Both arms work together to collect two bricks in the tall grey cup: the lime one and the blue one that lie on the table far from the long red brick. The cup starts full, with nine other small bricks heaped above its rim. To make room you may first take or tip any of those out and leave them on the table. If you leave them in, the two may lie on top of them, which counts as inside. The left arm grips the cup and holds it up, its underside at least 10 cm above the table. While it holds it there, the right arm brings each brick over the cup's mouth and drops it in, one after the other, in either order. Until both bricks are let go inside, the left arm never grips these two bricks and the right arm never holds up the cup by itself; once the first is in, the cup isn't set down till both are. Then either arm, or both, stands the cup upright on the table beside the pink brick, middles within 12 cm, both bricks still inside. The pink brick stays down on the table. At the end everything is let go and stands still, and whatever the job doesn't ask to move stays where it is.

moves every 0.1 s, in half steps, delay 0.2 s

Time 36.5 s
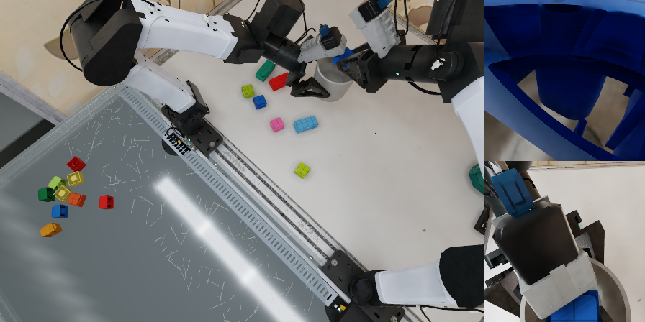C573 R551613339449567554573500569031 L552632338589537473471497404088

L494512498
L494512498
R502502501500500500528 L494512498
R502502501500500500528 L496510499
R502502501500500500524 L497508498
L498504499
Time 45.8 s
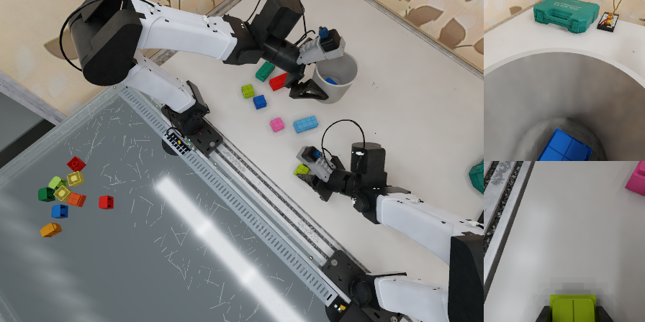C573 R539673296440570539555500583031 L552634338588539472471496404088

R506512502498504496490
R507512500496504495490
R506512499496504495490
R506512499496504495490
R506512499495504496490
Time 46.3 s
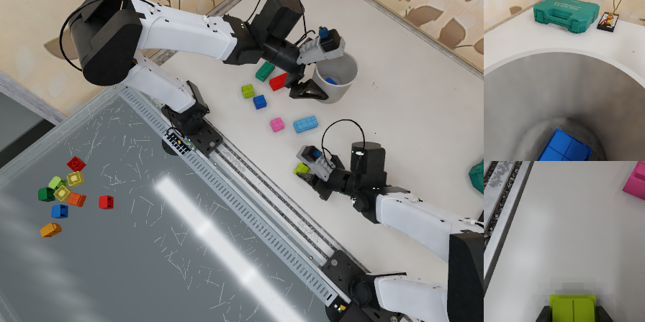C573 R539673297441569540556500583031 L552634338588539472471496404088

R507512498495504496490
R506512499496504495490
R506512499496504495490
R506512499496504495490
R507512498496504495490
R507512498496504495490
R507512498495504496490
R507512498495504496490
R507512498495502496490
R507512498496502495490
R507512498496502495490
R507498498495504496490
R507486498495504496490
R512450501497506498490
R515416504498508499490
R519374514503510500490
R524356518503512502490
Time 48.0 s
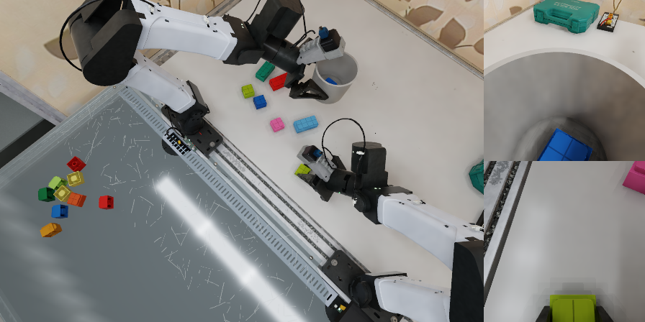C573 R540668296442571540557500582031 L552634338588539472471496404088

R536358515498516503490
R546368509490516503490
R551374508489516504490
R554374511489514504490
R556374515494512505490
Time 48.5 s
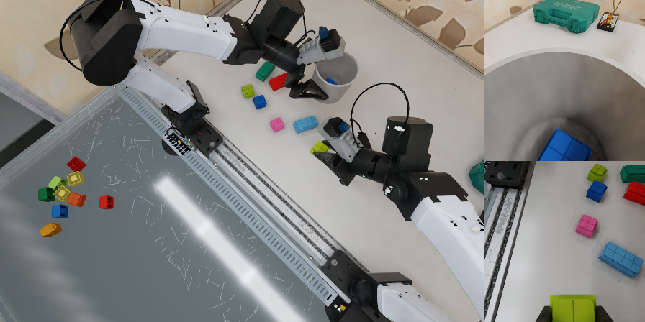C573 R547639304446568549565496576031 L552634338588539472471496404088

R557374520495510506490
R554384531494508508490
R550394540492504507490
R531408553492502507490
R512420561495498506490
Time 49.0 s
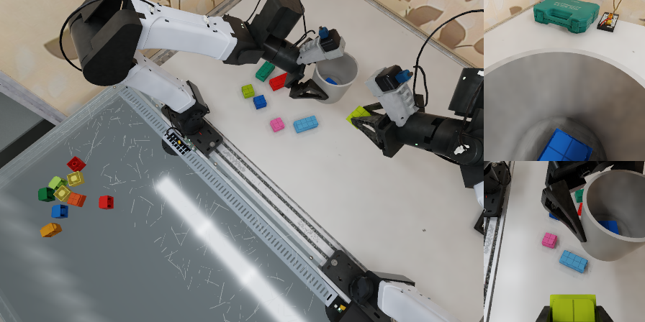C573 R560614313451568555573496569031 L552634338588539472471496404088

R486450562495498506490
R471474563495498506490
R463488547495498506490
R465498547
R472502544
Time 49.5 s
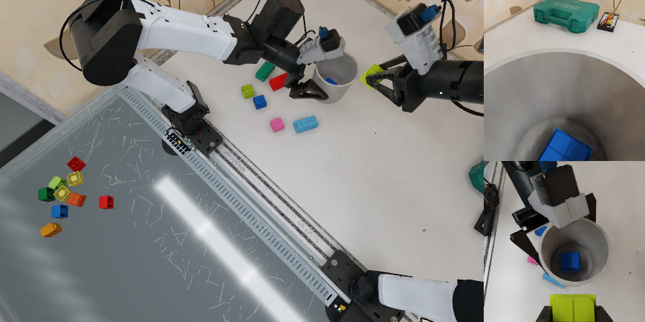C573 R559606328449569552572500570031 L552634338588539472471496404088

R477500545
R479500544507502500490
R486496539510502500490
R488492536512504501490
R492490531512502501490
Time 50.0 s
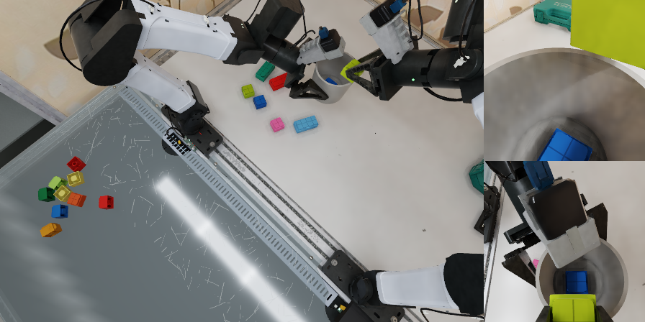C573 R554611334449570549572503569031 L552634338588539472471496404088

R492494527509502502490
R493502522507502500490
R493504522
R492504517
R494506515
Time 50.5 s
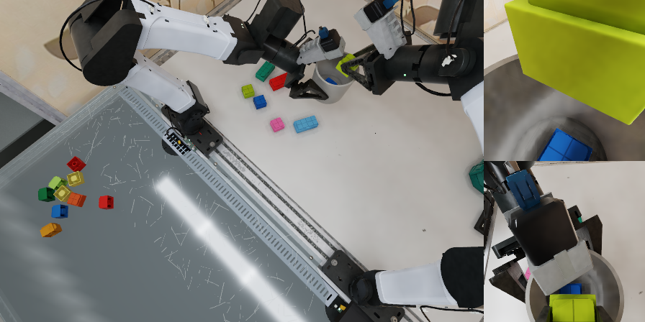C573 R553611337450569552572501569031 L552634338588539472471496404088

R495508514
R496506512
R497504510
R498502509
R497500508
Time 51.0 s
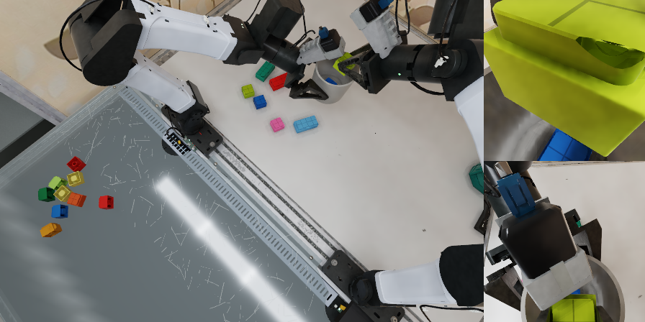C573 R552612338450568553573500569031 L552634338588539472471496404088

R497500508
R498500506
R498500506
R498500506
R498500506
R498500506
R498502506
R499502504
R498502503
hold
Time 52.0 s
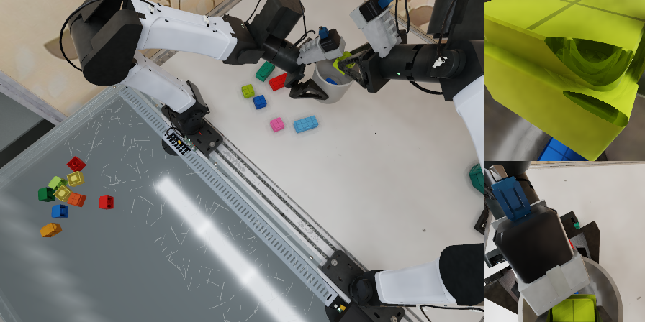C573 R552612339450568554573500568031 L552634338588539472471496404088

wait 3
R500500500499500502528
R500500500499500502528
R500498500500500500524
hold
hold
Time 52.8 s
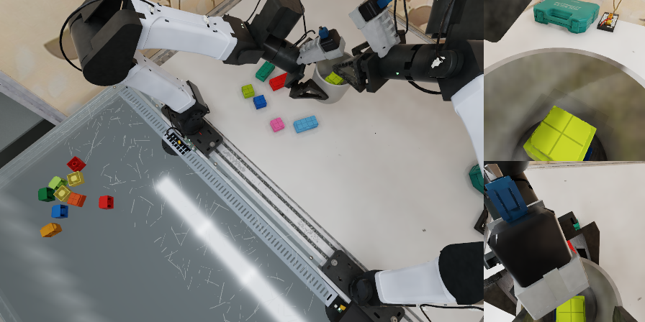C573 R552613339450568554573500568057 L552634338588539472471496404088

hold
R504494491
R509492482
R520486460
R533474440
R541456418
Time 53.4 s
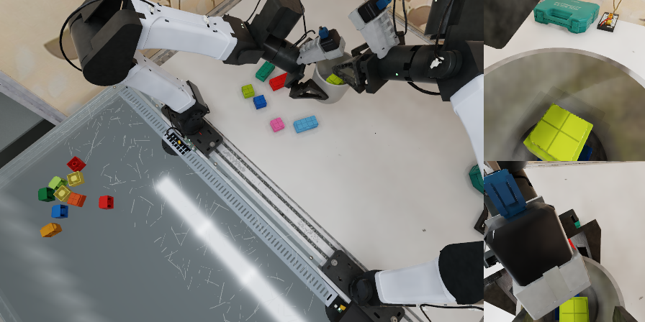C573 R552615338450569552573501568057 L552634338588539472471496404088

R547446410507498500500
R539454414506496502500
R533466412503494502500
R533478410500492503500
R531482411499494502500
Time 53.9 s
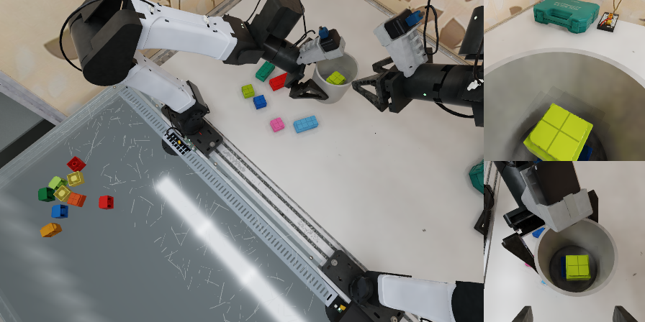C573 R560609325452568555574499567057 L552634338588539472471496404088

R530480413500494503500 L496504492499496502490
R527480410500492503500 L492508484499492502490
R520486423500492503500 L482520467500478500490
R511488436500492503500 L471536451499466502490
R496490455499492504500 L465550447499454504490
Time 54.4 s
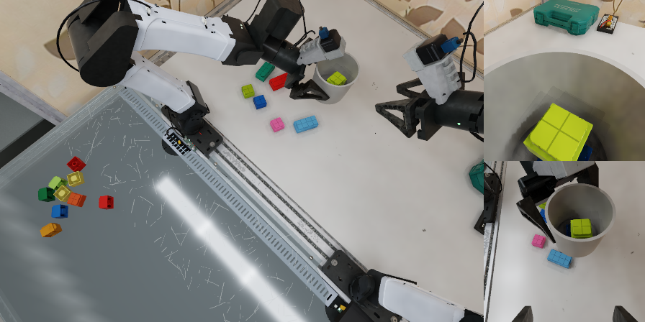C573 R569607312452569555575499566057 L551633335589538474473497404088

R494492468501492506500 L468548459498444503490
R492490477501494506500 L480538487499442502490
R494490481 L480544497499438502490
R494488481 L478548499500436500490
R495488484 L477546500501442498490
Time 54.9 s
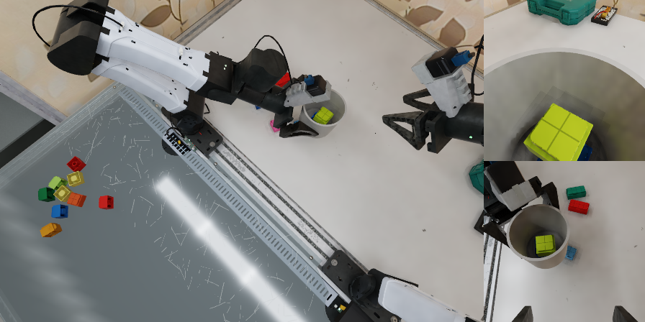C573 R569607308451569553573500568057 L545641318591540488488497401088

R495488484 L478556506501446498490
R495488484 L479558512502448494490
R495488484 L482550511500458493490
R495488484 L481554508499468492490
R495488484 L488546513498472489490
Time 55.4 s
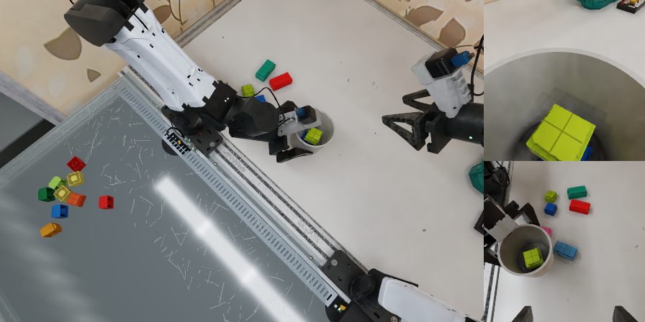C573 R569607308450569553573500568057 L540653309590544505505500400088

R495488484 L489540514498476489490
R496490485 L490536513498482489490
R498492489 L495524516497484488490
R499498494 L494522518498486489490
L494520518499488492490
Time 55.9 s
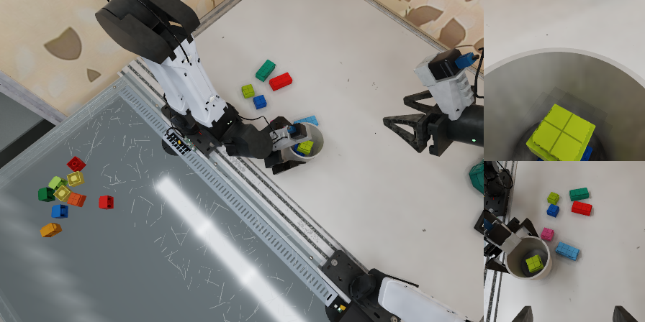C573 R569606306449568553572500569057 L539662308590542512513500401088

L494516518500490493490
L493516520502490494490
L490512520502492497490
L489514522504492498490
L487518520504492498490
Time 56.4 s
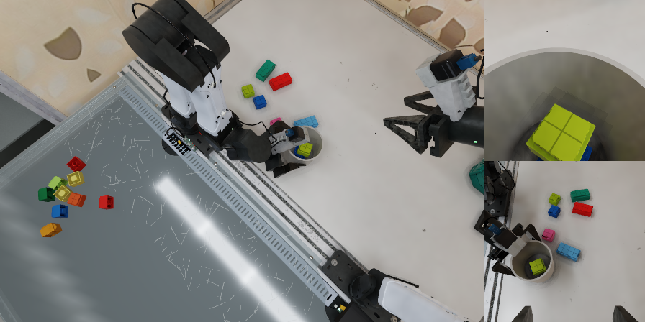C573 R569606306449567553572500569057 L540666308591540512514498401088

L486526522504492501490
L485524524506492502490
L486516522506492499490
L489510522506492499490
L486512522506492502490
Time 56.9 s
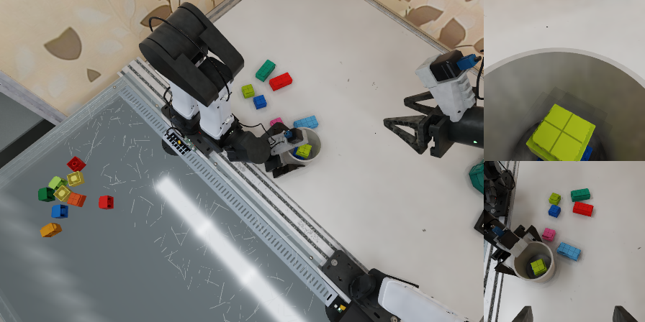C573 R569606306449567553572501569057 L540668307591539512514496401088

L486510522506492502490
L485510524506492502490
L485510524506492502490
L485510524506492502490
L485512524508492503490
L485512524508492503490
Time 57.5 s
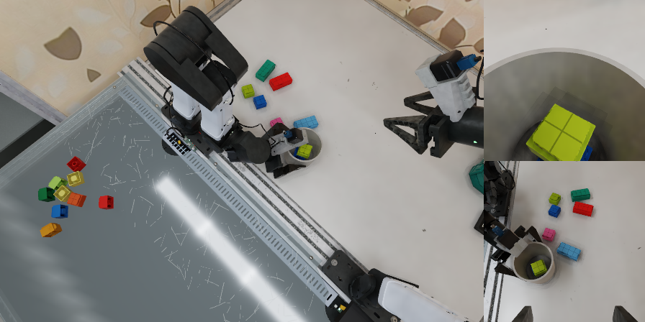C573 R569606306449567553572501569057 L540668307592538512514496401088

L485512524508492503490
L485512524508492503490
L485512524508492503490
L485512524508492503490
L486512522508492503490
L489508514506494502490
L494504508
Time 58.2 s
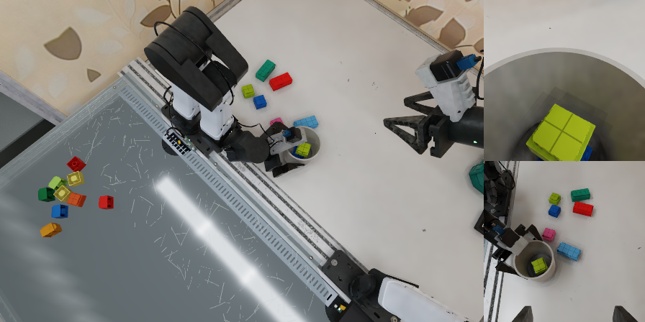C573 R569606306449567553572501569057 L539669309591539515517498401088

L496504505
L498504503
L498504503
L496504502
L496504502
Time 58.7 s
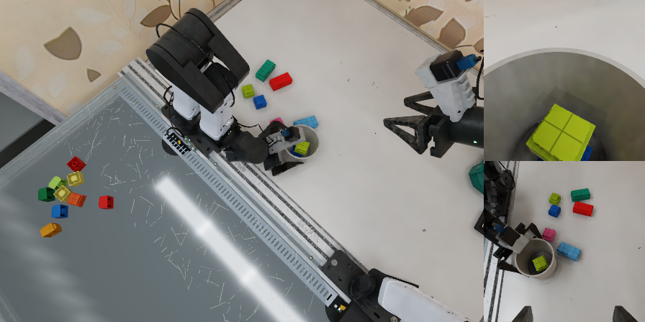C573 R569606306449567553572501569057 L538669310591538516518499402088

L496504502
L498504503
L498504503
L498504503
L496504502
L496504502500500503514
L498504503500500503507
L498504503500500503506
L496504502
L496504502
L496504502
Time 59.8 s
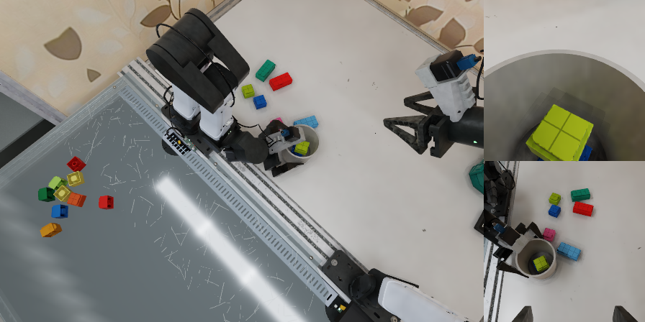C573 R569606306449567553572501569057 L538668310591538516518498402093

L492504501
L489504502
L476504502
L466504502
L456504502
L454504505
L451492506504496508500
L450482510503494512500
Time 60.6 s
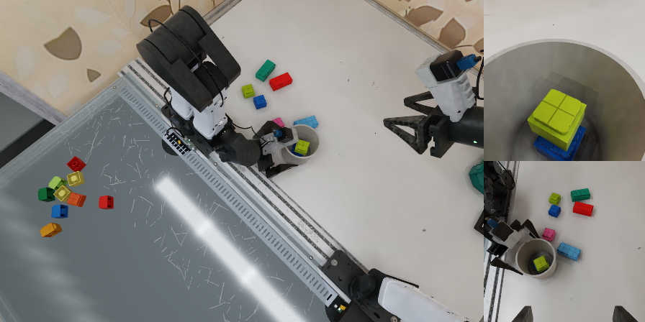C573 R569606306449567553572501569057 L533668308592537513516497401093

L449462512506494519500
L448458519512494527500
L448458523519494534500
L444460531526496539500
L449474535527496538500
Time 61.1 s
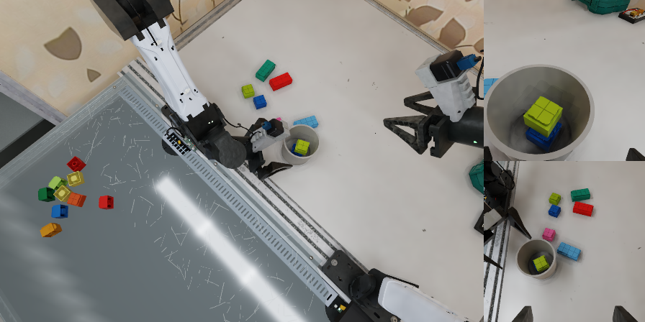C573 R569606306449567553572501569057 L528653304592537509516485402093

L456486539528496533500
L464512538527496528500
L473522532523498520500
L482516521516500512500
L489506514511500508500
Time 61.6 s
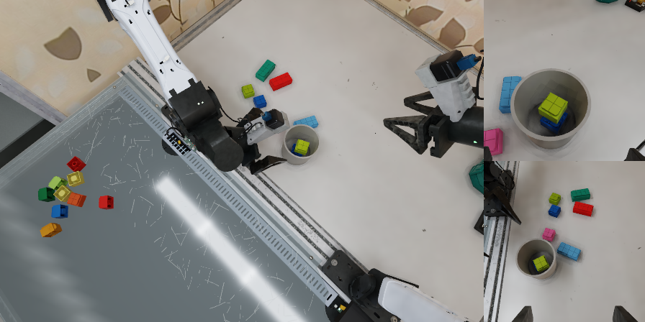C573 R569606306449567553572501569057 L522647306587548513518494402093

L492504511510500507500
L493502510508500506500
L494500508506500505500
L494500508505500504500
L495500506505500504500
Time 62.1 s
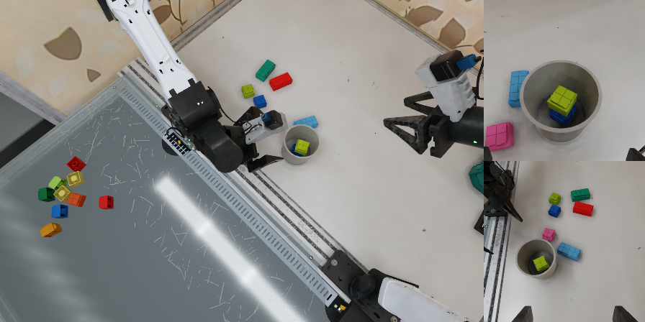C573 R569606306449567553572501569057 L522648307586549514518497402093

L495500506505500504500
L495500506506500505500
L495500506505500504500
L495500506505500504500
L495500506505500504500
L495500506505500504500
L495500506505500504500
L495500506505500504500
L495500506505500504500
L495500506505500504500
L495500506505500504500
L498498503
hold
L500496500
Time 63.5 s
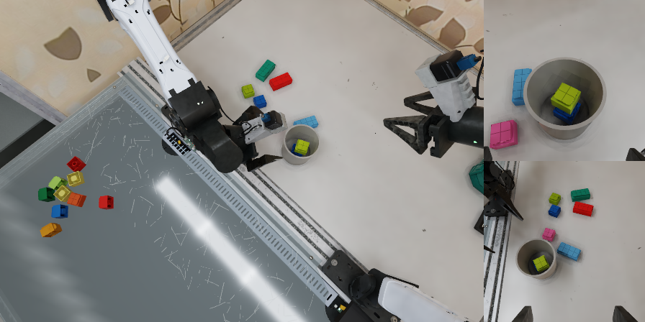C573 R569606306449567553572501569057 L521649308585551516519499402093

L500496500
hold
L500496500
L501496498
L501496498
L501496498
L501496498
L501496498
L501496498
L501496498
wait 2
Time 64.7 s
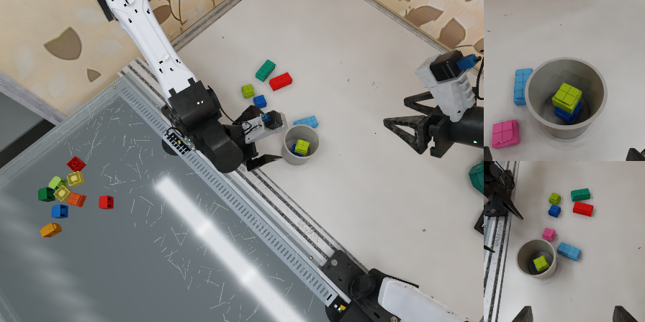C573 R569606306449567553572501569057 L521648308585551516519500402093

done
